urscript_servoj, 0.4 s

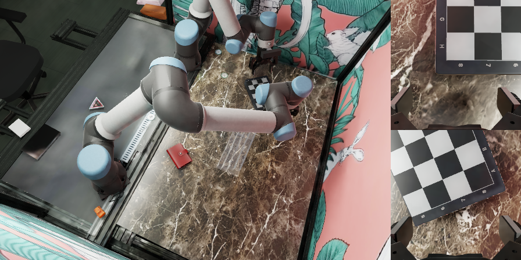R joints -205 -43 62 -108 -80 -74, 545 211 79, -11 13 -99, 95 32 -6, 85. L joints -120 -83 142 -161 -104 49, 399 453 38, 20 -24 -95, -76 -65 0, 85. Camera 488 -523 1135, -20 42 -89, 90 44 0
servoj([-3.5799, -0.7482, 1.0830, -1.8903, -1.3968, -1.2951]) # right
rq_move(0) # right
servoj([-2.1024, -1.4489, 2.4813, -2.8110, -1.8082, 0.8504]) # left
rq_move(0) # left

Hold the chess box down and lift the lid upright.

servoj([-3.5702, -0.7448, 1.1369, -1.9832, -1.4113, -1.2848]) # right
servoj([-2.1024, -1.4478, 2.4813, -2.8119, -1.8082, 0.8495]) # left
rq_move(45) # left
